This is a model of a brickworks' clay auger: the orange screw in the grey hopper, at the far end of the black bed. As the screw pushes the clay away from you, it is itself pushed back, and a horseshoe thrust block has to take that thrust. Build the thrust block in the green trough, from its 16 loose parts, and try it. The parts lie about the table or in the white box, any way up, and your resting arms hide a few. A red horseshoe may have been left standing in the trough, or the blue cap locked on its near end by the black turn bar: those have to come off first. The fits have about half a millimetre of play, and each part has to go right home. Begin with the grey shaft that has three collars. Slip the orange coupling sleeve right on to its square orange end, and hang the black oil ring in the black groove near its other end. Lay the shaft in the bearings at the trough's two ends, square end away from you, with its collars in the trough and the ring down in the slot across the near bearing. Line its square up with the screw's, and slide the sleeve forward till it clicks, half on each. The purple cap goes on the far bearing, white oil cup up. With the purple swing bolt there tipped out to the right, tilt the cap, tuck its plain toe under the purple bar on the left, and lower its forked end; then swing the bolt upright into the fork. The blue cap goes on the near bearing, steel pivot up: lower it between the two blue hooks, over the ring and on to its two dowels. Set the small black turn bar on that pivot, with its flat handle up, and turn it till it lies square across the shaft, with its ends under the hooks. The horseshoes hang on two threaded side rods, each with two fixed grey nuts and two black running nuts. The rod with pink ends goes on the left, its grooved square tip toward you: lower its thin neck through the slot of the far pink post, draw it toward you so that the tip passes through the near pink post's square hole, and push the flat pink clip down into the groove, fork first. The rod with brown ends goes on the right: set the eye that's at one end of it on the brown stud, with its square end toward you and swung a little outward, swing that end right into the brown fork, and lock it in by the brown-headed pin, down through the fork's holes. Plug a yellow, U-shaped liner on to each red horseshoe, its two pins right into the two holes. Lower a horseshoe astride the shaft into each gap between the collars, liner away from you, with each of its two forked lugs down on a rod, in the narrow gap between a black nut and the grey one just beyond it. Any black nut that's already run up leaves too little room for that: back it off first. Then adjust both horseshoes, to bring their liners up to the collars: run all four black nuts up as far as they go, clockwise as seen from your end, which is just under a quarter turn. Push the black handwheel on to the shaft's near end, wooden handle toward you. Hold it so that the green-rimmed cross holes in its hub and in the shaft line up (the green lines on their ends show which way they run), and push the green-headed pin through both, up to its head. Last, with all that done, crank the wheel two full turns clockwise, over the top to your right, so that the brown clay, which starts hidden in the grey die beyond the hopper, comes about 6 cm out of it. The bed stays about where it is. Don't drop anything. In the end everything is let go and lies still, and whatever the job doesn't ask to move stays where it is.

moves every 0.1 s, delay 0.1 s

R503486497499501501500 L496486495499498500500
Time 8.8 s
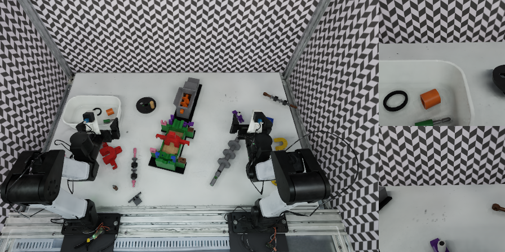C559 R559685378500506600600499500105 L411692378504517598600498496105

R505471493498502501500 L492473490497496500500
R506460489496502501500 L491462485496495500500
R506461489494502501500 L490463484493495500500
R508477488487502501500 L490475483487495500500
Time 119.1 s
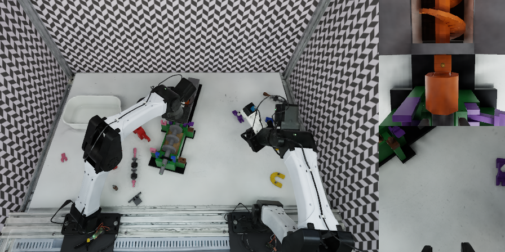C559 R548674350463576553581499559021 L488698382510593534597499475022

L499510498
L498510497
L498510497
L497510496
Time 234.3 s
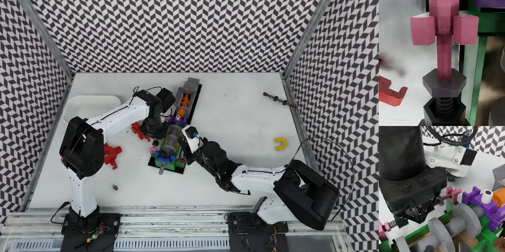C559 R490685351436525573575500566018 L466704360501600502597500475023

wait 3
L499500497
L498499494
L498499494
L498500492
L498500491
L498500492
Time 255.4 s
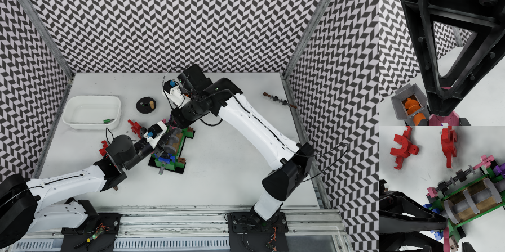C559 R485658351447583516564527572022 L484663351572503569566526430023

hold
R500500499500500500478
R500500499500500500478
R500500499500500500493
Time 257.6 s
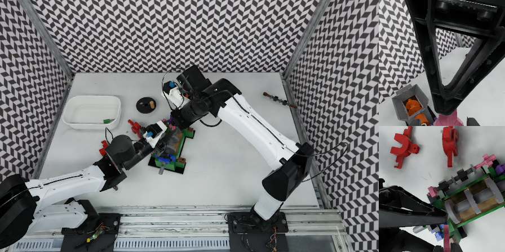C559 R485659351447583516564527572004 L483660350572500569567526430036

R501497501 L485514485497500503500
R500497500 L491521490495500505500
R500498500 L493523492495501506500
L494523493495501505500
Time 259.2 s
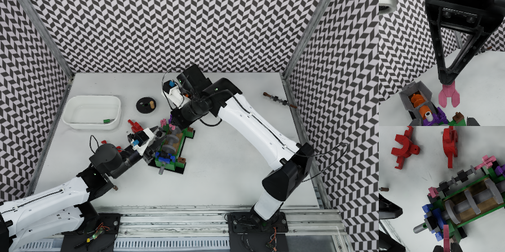C559 R485658351447583516564527572004 L476661343572502569566526430036

L500507499
L501503500
hold
hold
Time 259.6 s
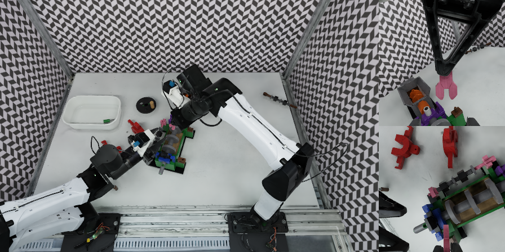C559 R485658351447583516564527572004 L476662343572503569566526430036

hold
hold
hold
R492509496502493496496 L492491496498495500489
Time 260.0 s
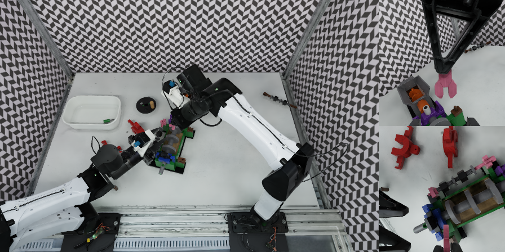C559 R485658351447583516564527572004 L476663343572504569566526430036

R483517493504487491496 L485482492496490500489
R475526492505483487496 L477485486493486502494
R469534490504481485496 L472490486491483504500
R471536490503481483496 L469509487488480508500
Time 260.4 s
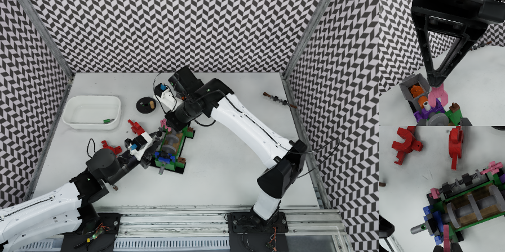C559 R476663348453587513553516583004 L472658336567507574571523433025

R473534491504481483496 L468524487486479512500
R476531492504482484496 L467535489486479513500
R479533491504483485496 L466537491488479513500
R486530492503486487496 L468531495491481510500
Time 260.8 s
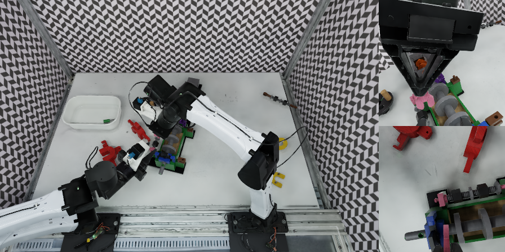C559 R468670346461592510540507592004 L467666330557522579576523439025

R487536493502488488496 L470532494492482509500
R487539495502489489496 L471533494493483508500
R485541496502490490496 L473533493494485507500
R487532498502493493496 L477523497496487506500
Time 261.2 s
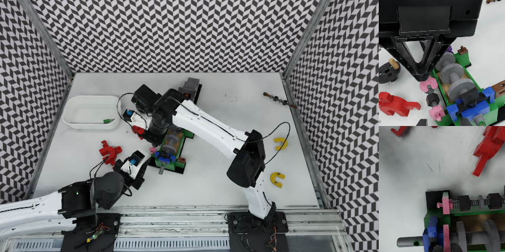C559 R463680344471595508528500596004 L461677326544534583581525446025

R491525499501496496496 L480519498497489505500
R495519500 L484516498498491504500
R498519500 L486515497498492503500
R500521498 L487515498499493504500
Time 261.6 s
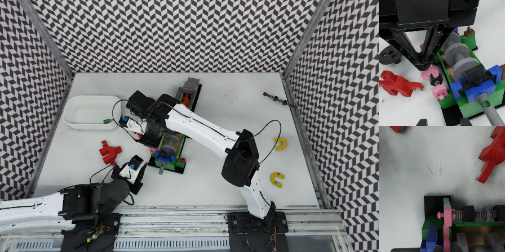C559 R461683344471595509526498597004 L458682324539538584583525450025

R500520497498500498496 L488513499499494504500
R500517497 L489511500500495503500
R500516497 L490509500500495503500
R500514497 L490509499500495503500
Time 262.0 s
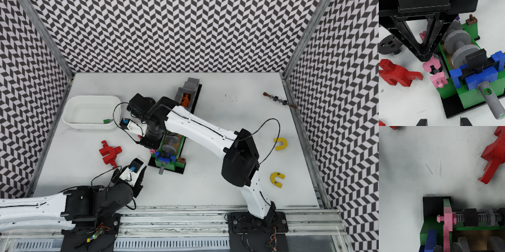C559 R461686344472595509526499597004 L457685324537540584583525451025

R500513497 L491509499500495504500
R500512497 L491507500500496503500
R501511496 L491504502501496503500
R501509496 L491501502502496502500
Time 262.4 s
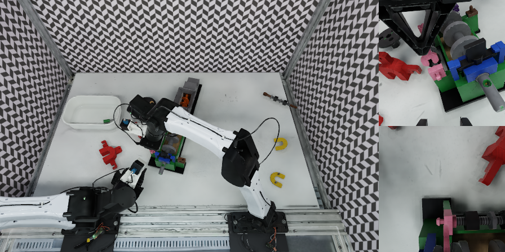C559 R461687345471595509526499597004 L457688323536542583584525451025

R501509496 L492500502502497502500
R501508496 L493499503502497502500
R501508496 L493499503502497502500
R501507496 L494499502502497502500
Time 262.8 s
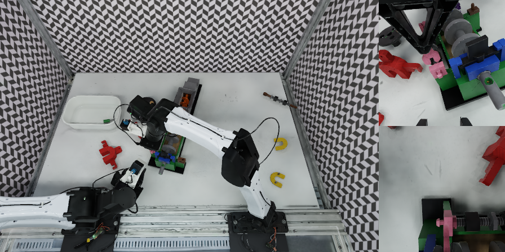C559 R461688344472596509526499597004 L456688323534542584584527453025

R500505497 L495499502
R500503497 L497499501
R499501498
hold
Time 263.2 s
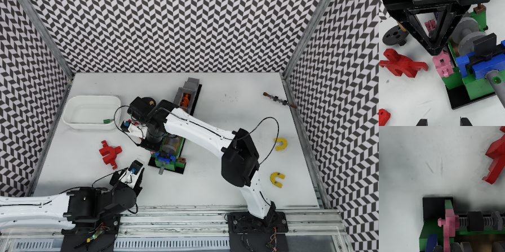C559 R462689344473596508525499597004 L454688323532541585585528455025

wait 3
R498502499
R497505498
R497505498
R498504498
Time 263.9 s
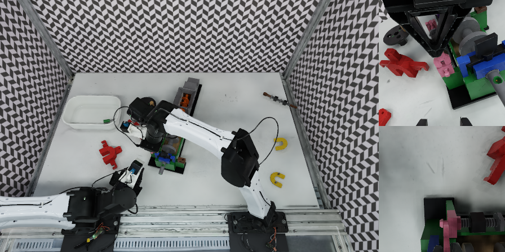C559 R461690343472596508526499597004 L454688323532541585585528455025

R499503499
R499503500
R499503500
R500503500
R500503500
R500503500
R500503500
R500503500
R500502500
R500502500
R500502500
hold
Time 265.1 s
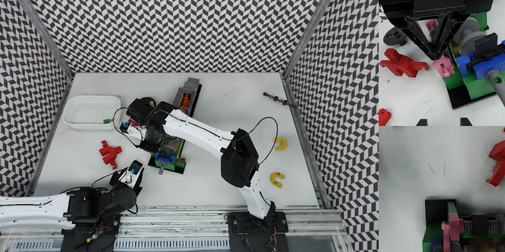C559 R461690343472596508526499597004 L454688323532541585585528455025

hold
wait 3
R500502500
R500505501
R500506501
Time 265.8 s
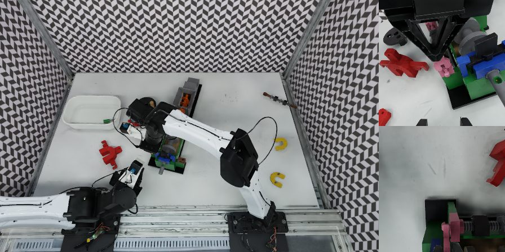C559 R461691343473596508526499597004 L454688323532541585585528455025

R500508501
R500509502
R500508502
R500508502
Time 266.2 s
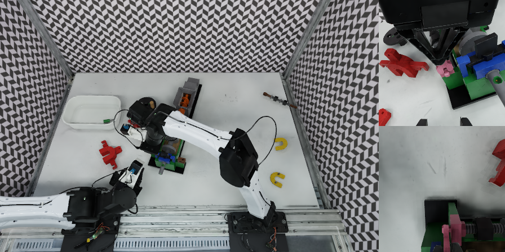C559 R461693343473596508526500597004 L454688323532541585585528455025

R500508502
R500508502
R500500500
hold
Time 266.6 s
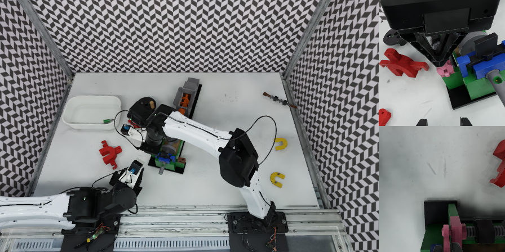C559 R461694343473596508526500597004 L454688323532541585585528455025

R500499500
hold
R501498501499500498496
R501497502498499497496
R501494501498499497496
R502491500
R502490500
